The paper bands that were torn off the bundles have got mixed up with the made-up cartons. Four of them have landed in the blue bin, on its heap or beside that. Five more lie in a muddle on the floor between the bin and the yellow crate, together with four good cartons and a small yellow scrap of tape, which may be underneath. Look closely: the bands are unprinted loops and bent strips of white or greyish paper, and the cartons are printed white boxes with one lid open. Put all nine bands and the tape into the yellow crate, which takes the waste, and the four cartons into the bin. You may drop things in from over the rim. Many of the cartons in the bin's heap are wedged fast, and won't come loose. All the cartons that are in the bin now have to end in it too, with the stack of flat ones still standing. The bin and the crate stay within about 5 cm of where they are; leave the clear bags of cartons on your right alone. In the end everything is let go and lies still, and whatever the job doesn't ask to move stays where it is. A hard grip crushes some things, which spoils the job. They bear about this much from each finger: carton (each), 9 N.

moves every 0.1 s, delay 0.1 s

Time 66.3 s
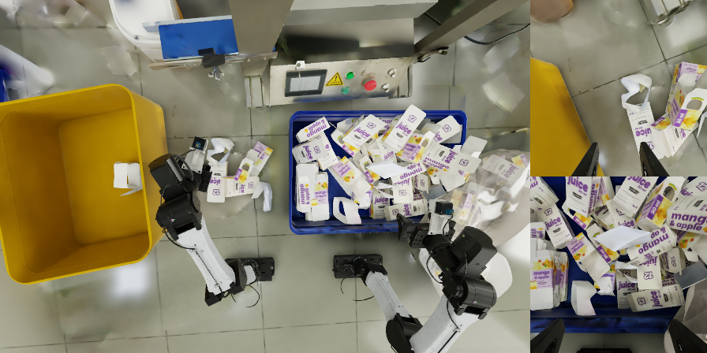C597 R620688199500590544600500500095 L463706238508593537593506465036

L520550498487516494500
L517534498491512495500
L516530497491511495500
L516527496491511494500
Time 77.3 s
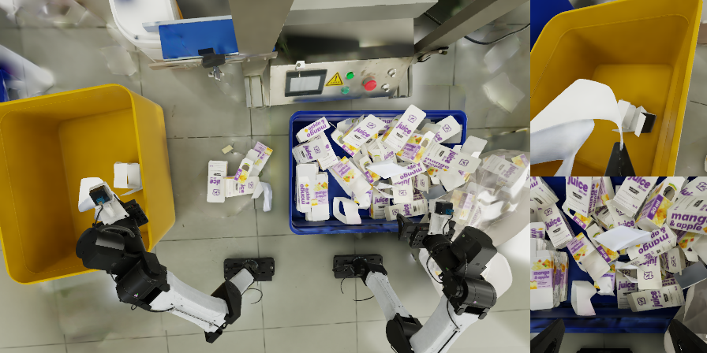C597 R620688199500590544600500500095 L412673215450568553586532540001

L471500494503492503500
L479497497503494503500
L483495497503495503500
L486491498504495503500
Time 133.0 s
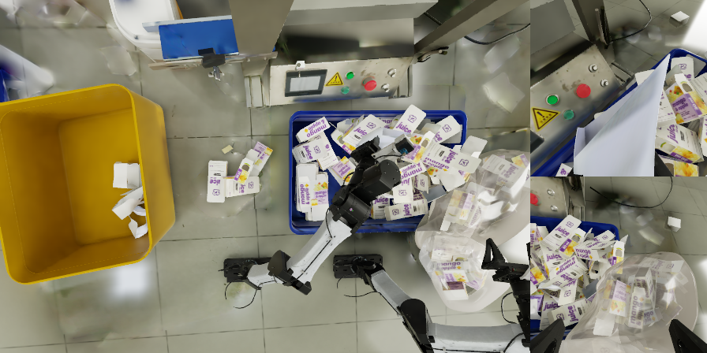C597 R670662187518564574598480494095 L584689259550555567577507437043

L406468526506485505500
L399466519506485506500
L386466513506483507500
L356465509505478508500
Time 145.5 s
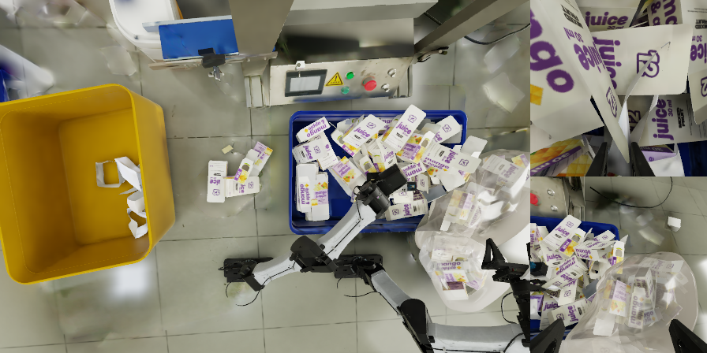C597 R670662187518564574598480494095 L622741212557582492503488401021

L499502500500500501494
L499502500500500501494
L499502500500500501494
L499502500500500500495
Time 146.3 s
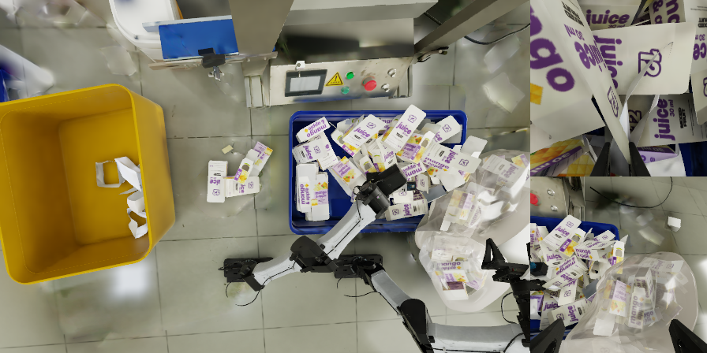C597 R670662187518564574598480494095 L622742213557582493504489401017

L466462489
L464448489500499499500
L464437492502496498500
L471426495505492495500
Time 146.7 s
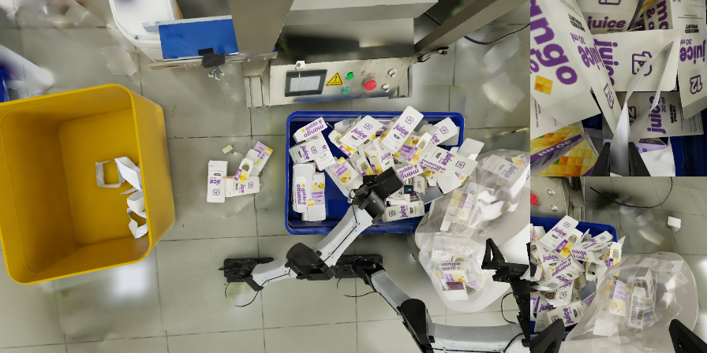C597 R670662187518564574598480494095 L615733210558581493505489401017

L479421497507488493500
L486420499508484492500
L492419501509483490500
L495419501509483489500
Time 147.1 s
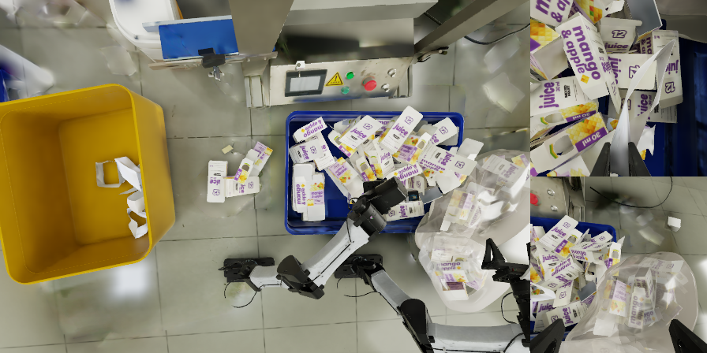C597 R670662187518564574598480494095 L610714211561579506517494402017

L498415500510483488500
L499418499510485488500
L497424498509487489500
L494443498507491492500
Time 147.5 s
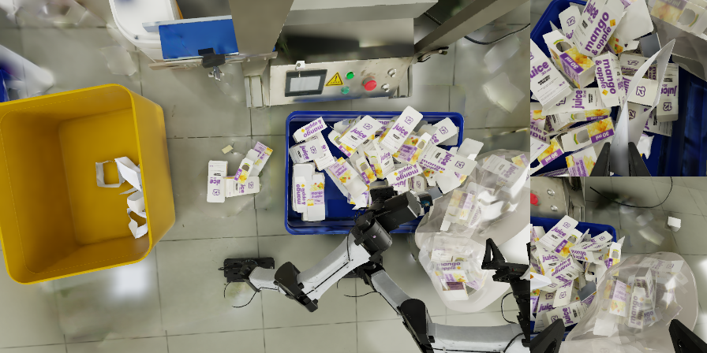C597 R670662187518564574598480494095 L612697212565573521531500405017

L493460497505494494500
L492473496503497496500
L494475495503498496500
L495474495503499495500
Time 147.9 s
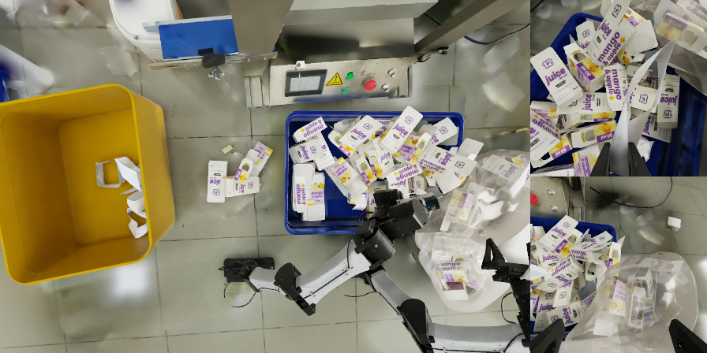C597 R670662187518564574598480494095 L611694213564572525536501407017

L496473495504500495500
L496474495504500495500
L497480496503501496500
L500489498502501498500
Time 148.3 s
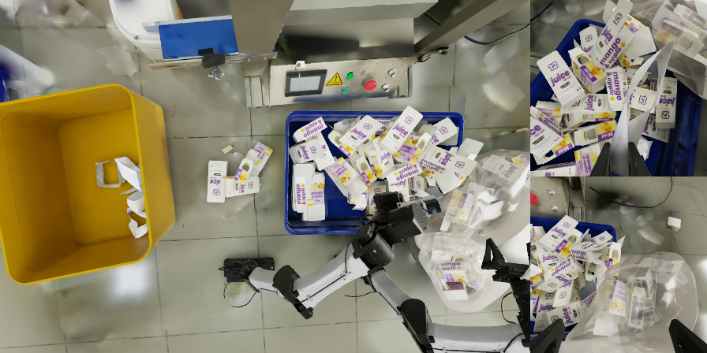C597 R670662187518564574598480494095 L610687211567569528536502407017

L502499501
L503504502
L503506502
L503507502
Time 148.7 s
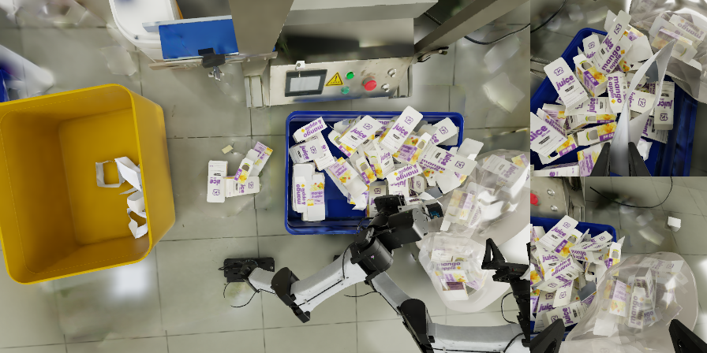C597 R670662187518564574598480494095 L609685211568568528536503407017

L503507501
L503507501
L503507501
L503506501
L502504500
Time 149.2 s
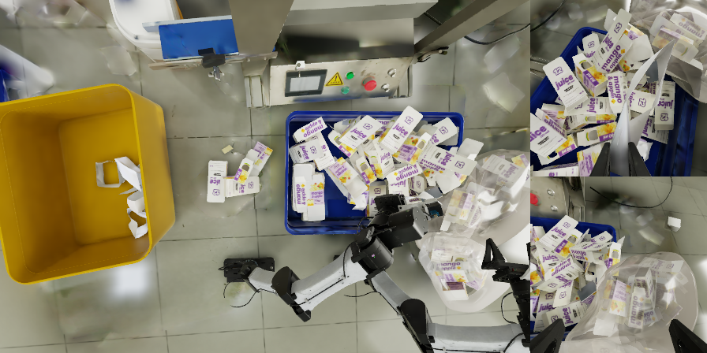C597 R670662187518564574598480494095 L610687212567569528536502407017

hold
L499499499
hold
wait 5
L496499503500499500500
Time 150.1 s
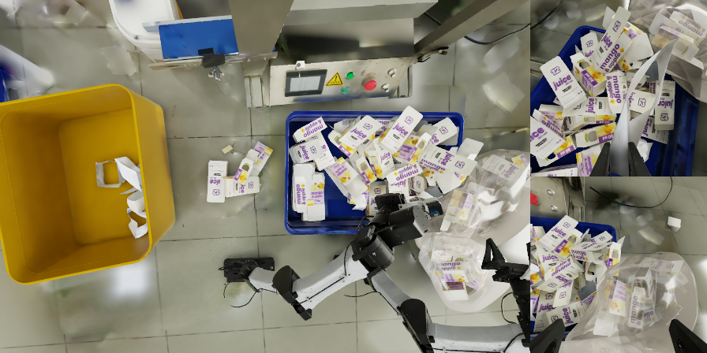C597 R670662187518564574598480494095 L610687212567569527535502407017

L489498512501496500500
L477496524502493500500
L461494541503488500500
L443491557504483500500
L427486566506480500500
L412483569508477501500
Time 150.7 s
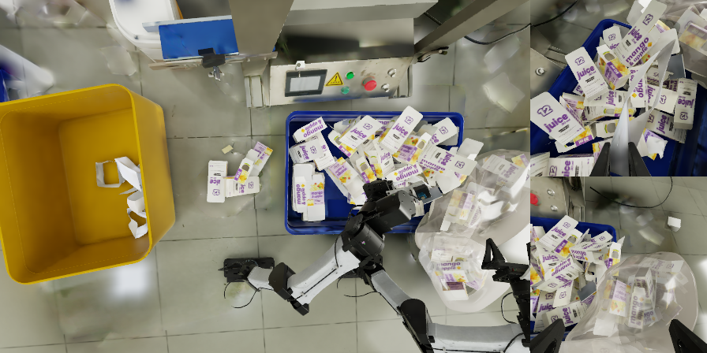C597 R670662187518564574598480494095 L596688227562569537549503413017

L398479569509474502500
L383476566511472503500
L370473559511470504500
L358472550512468506500
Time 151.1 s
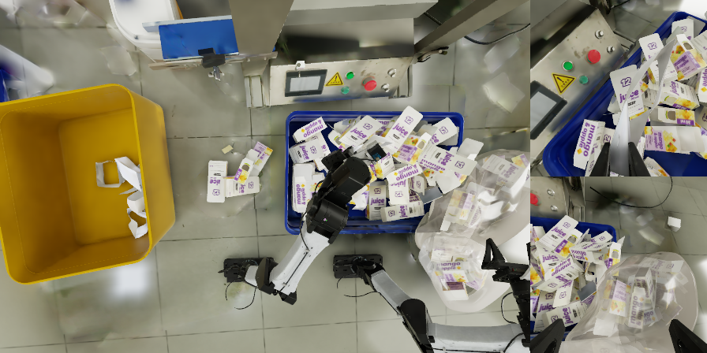C597 R670662187518564574598480494095 L561685252546568557572509431017

L401476530509478505500
L396477521509478506500
L384476513508476507500
L354472505509469508500
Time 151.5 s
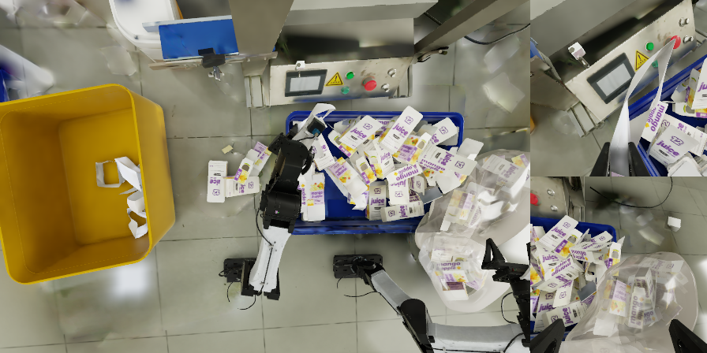C597 R670662187518564574598480494095 L526682263527567569586516452017

L383473500508475507500
L384470488508475508500
L387469476508475509500
L365468462508470510500
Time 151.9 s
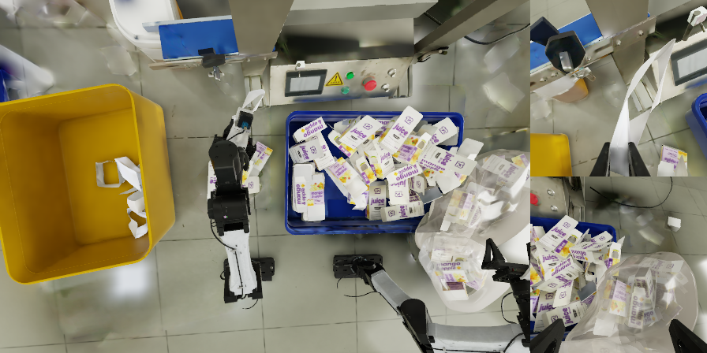C597 R670662187518564574598480494095 L484680263502565576595522479017

L394470467507476509500
L400472457505476510500
L408475451504477510500
L396474436503473510500
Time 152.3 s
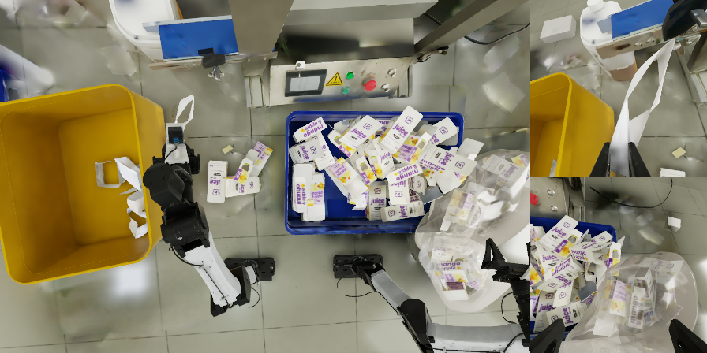C597 R670662187518564574598480494095 L448675253476562575596529506017

L389472422503470511500
L403472419502472511500
L418473422501474512500
L425476422499474512500
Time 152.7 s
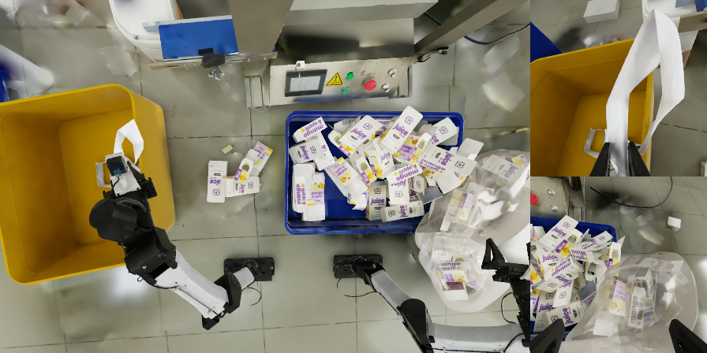C597 R670662187518564574598480494095 L414671230453559565588534533015

L446479436500480509507
L466481454500486508500
L500500500500500500500
L500500500500500500507
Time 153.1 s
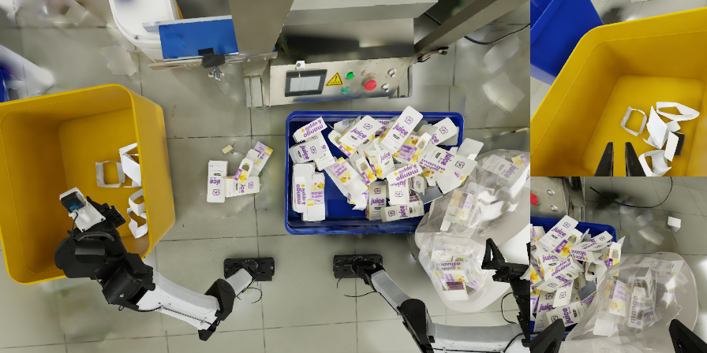C597 R670662187518564574598480494095 L399669215440558555580539547012

L502500502
L497500496
L496500496500498500507
L510502498499499499490
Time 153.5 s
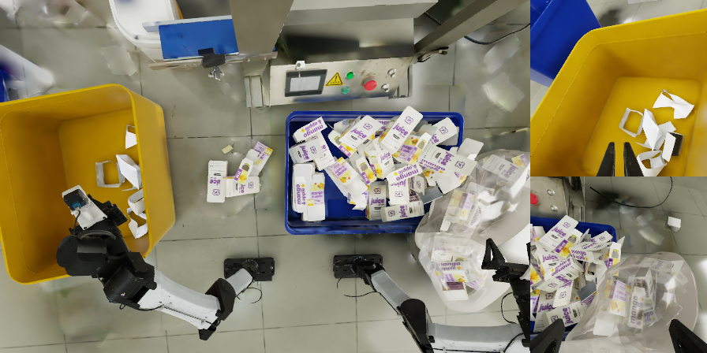C597 R670662187518564574598480494095 L401669217441558556581538545008

L523503501498500497500
L536504503497501496508
L545497504498501496508
L548495502499500496507
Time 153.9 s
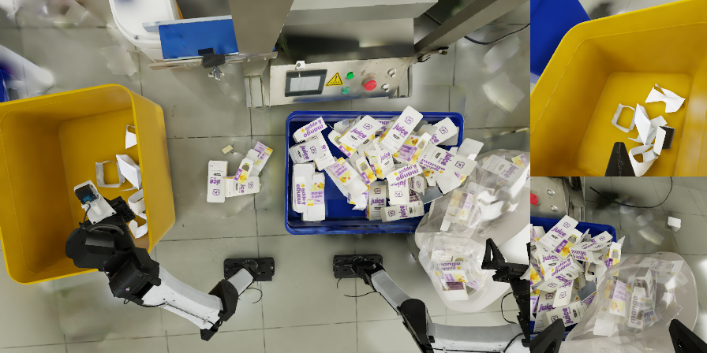C597 R670662187518564574598480494095 L410673220447563557585536539005

L532494496499498497500
L530498496498497497500
L532502497497496496500
L539506498497497495500
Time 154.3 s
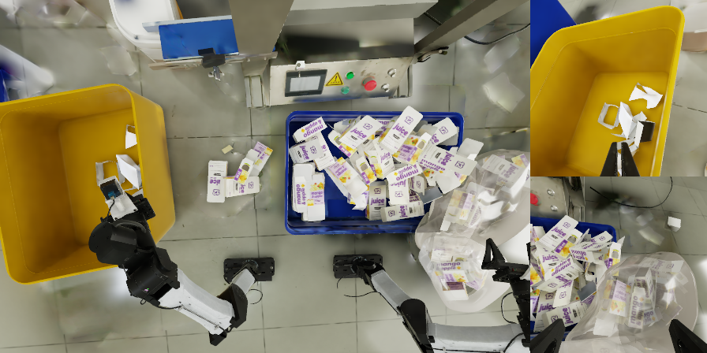C597 R670662187518564574598480494095 L421672221450566557587535536005

L533502498498497496500
L532500496498497496507
L532500496498496496507
L538502497497497495500
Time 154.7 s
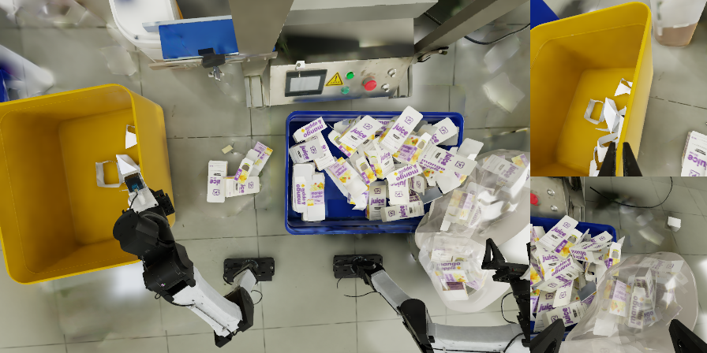C597 R670662187518564574598480494095 L433674224455569556589532532012

L532501496498497496500
L532502494497497496500
L533504494497496496500
L538506495496496495500
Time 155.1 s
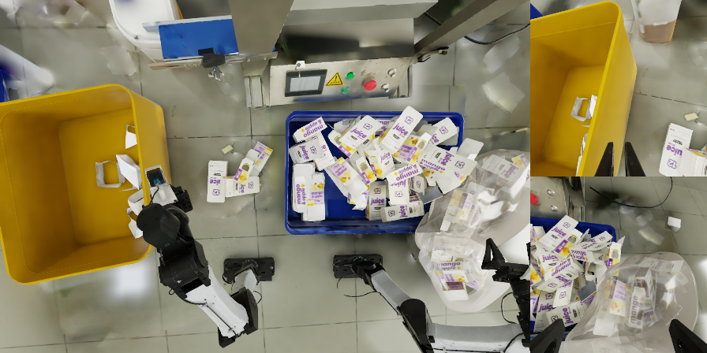C597 R670662187518564574598480494095 L445675226460573556592528529012

L531504495497497496500
L529504494497496496508
L530504493497496496508
L536504494497496496500
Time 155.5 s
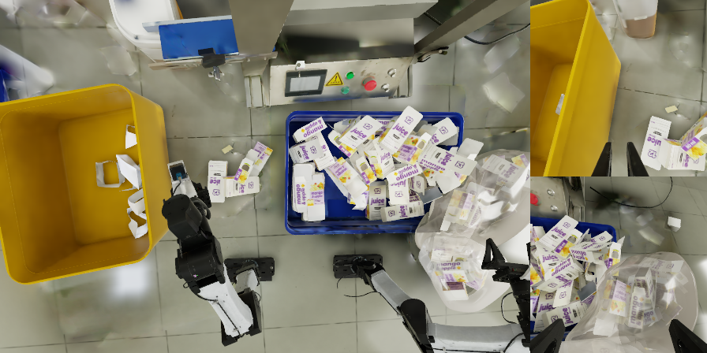C597 R670662187518564574598480494095 L458677228465577554594525525019

L529503494497496496500
L528503493497496496500
L529504494497496496500
L534504496497496496500
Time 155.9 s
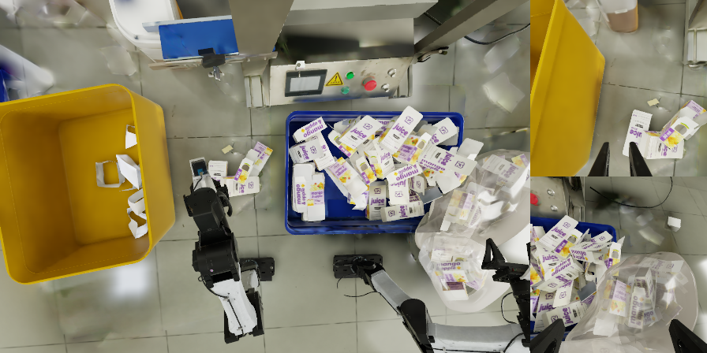C597 R670662187518564574598480494095 L470680228471580552595521522019

L528502497498497497500
L526503497498496497508
L527505498497496497508
L532507500497496496500
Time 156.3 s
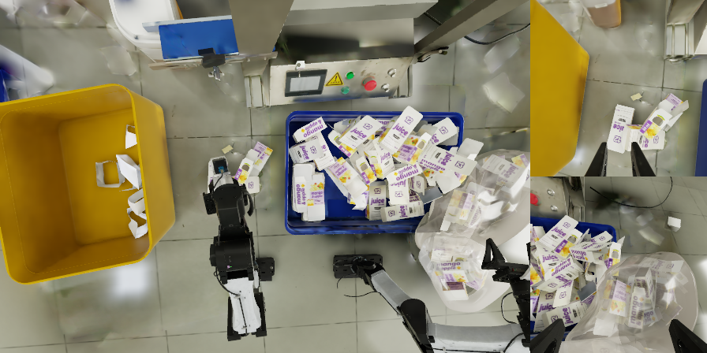C597 R670662187518564574598480494095 L482681228476583551597517518027

L526507501497496497500
L524509501496496497500
L526510502496496497500
L532511502496496497500
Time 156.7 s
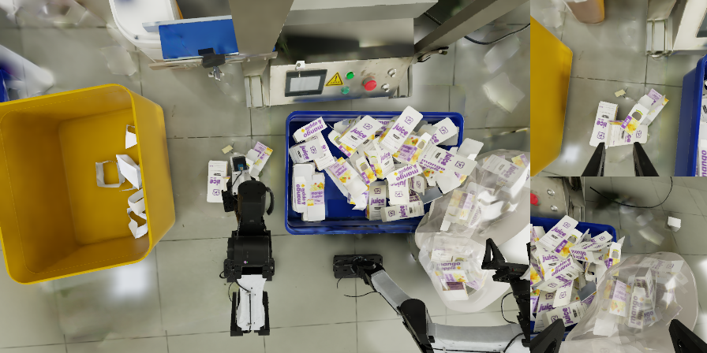C597 R670662187518564574598480494095 L494683230481585550598512515027

L526509501496497497500
L525509501496496497507
L526509501496496497507
L533511501496497497500
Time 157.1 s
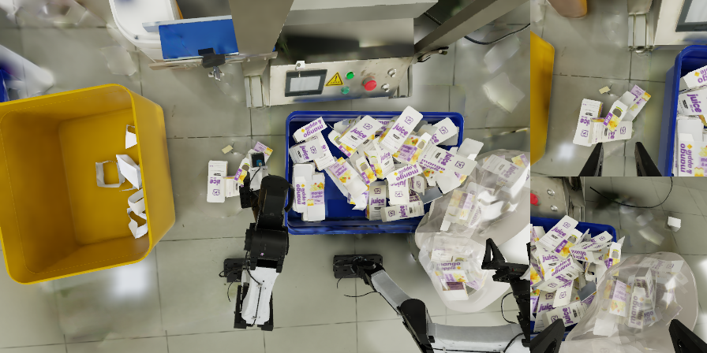C597 R670662187518564574598480494095 L505685231486587548599508513033

L528510500496498498500
L526511499496497497500
L528511499496497497500
L534512499495497496500
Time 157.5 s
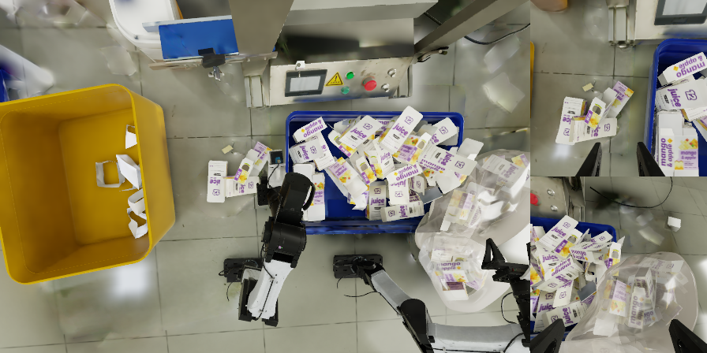C597 R670662187518564574598480494095 L516688231491589545599505510033

L529510499496498497500
L529512497495498496508
L529512495495498496508
L535513495495498495500
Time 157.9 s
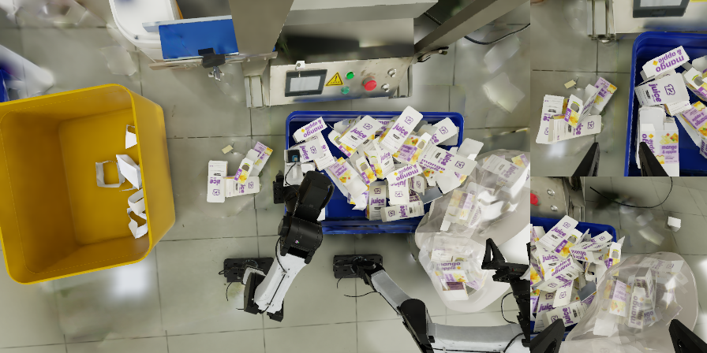C597 R670662187518564574598480494095 L528691230496590543600501508041

L530512495496498496500
L530513494495498496500
L530513493495498496500
L536515493494499495500
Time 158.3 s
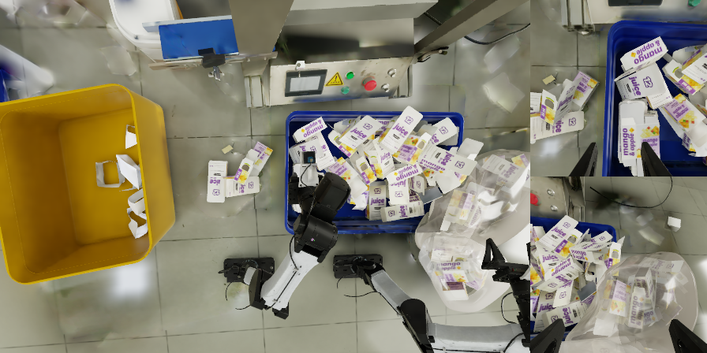C597 R670662187518564574598480494095 L540693228502592540600495505041

L529513493494499496500
L529513492494499496508
L529513489494499496508
L534514487494499496500
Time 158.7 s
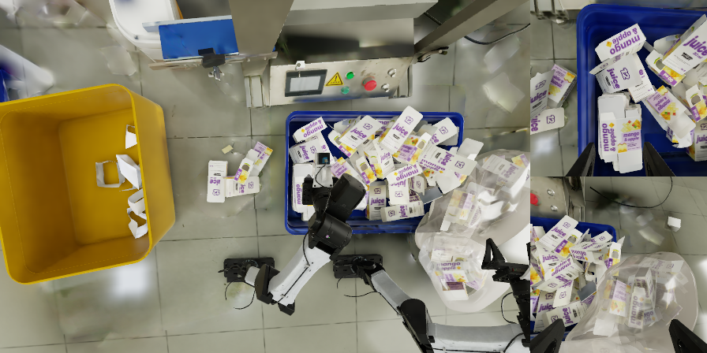C597 R670662187518564574598480494095 L551697226509593536599490502048

L528513489495499497500
L529514488494499497500
L529514488494499496500
L534516486494499496500
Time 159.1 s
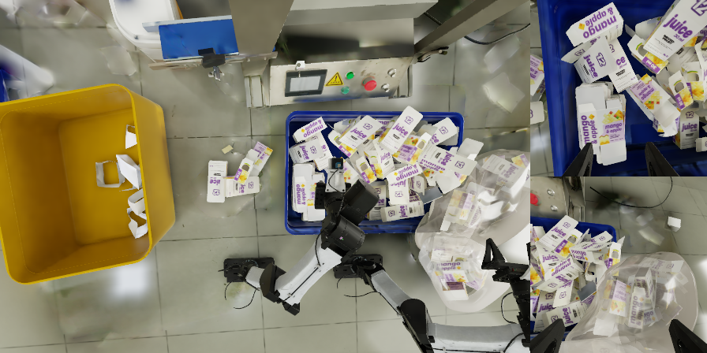C597 R670662187518564574598480494095 L561700220514594531599486500048

L528514488495499497500
L529515486495499497508
L529517485494499497508
L533521482494499497500
